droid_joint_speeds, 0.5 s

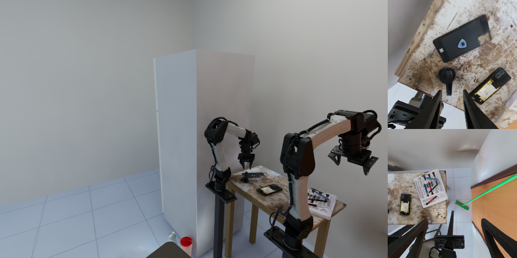R joints -13 78 98 -84 -7 -10, 277 -276 305, 46 1 -89, -2 -100 -2, 94. L joints 4 71 50 -57 0 -33, 234 246 98, 20 2 -98, 59 -80 11, 37. Camera -649 -558 648, 49 84 -24, 86 -51 0

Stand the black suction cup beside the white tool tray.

[0.00, 0.00, 0.00, 0.00, 0.00, 0.00, 0.00, -0.04, 0.16, 0.00, -0.01, -0.02, 0.09, 0.61]
